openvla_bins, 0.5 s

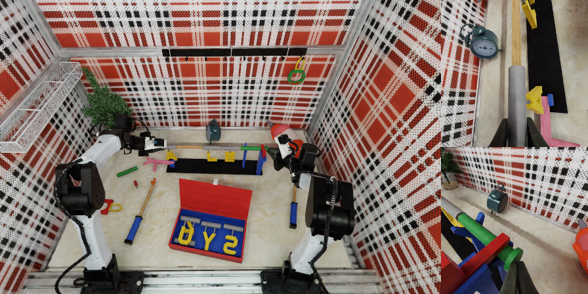R 216 16 944, -60 -41 69, 79 -47 40, 0. L -265 -1 963, 66 12 74, -3 99 -13, 19. Camera 882, 0 -65 -76

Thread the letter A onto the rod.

128 128 128 128 128 128 1 143 128 128 128 128 129 39
